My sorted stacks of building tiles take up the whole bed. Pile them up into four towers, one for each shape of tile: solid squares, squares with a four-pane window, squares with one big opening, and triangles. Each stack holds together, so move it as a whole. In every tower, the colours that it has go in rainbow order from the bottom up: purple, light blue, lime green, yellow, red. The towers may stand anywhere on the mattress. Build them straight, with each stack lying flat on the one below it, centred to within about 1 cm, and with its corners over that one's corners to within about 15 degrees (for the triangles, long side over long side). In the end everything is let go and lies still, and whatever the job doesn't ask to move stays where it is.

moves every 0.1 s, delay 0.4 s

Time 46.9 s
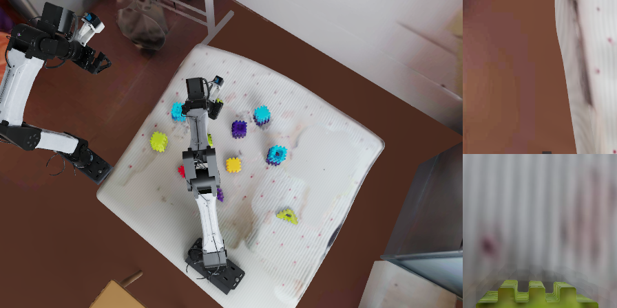C572 R484802401529583548586500449050 L397735407529588539580500440094

R533452462501496499490
R525465471502496499490
R523474474503495499490
R523480473503494499490
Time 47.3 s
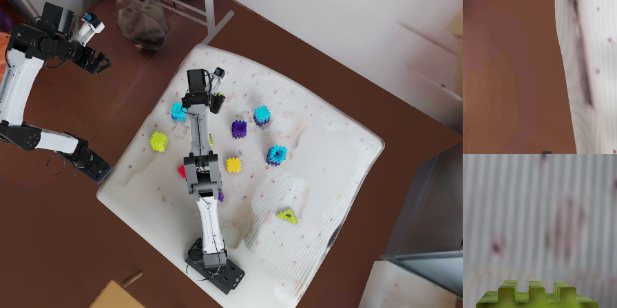C572 R489787396527584547588499452050 L397735407529588539580500440094

R527480467503494500490
R524475477506495500490
R525471479508495499490
R523473477508494499490
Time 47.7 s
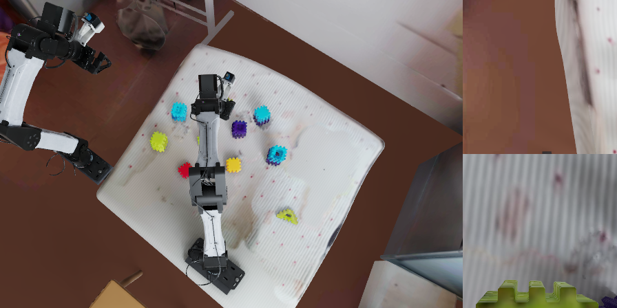C572 R496783385525585545589498455050 L397735407529588539580500440094

R526477469506494499490
R522478476505495499490
R523478477506495499490
R522479475506493499490
